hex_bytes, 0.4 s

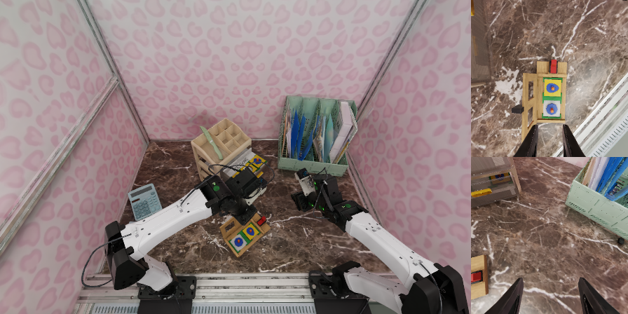R 252 734 418, -24 71 67, 91 -7 40, 63. L 31 665 310, 32 92 23, 65 -4 -75, 27. Camera 887, -1 77 64, 100 1 0

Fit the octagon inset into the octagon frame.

80080080080080080055762B8639667DF81482BB99
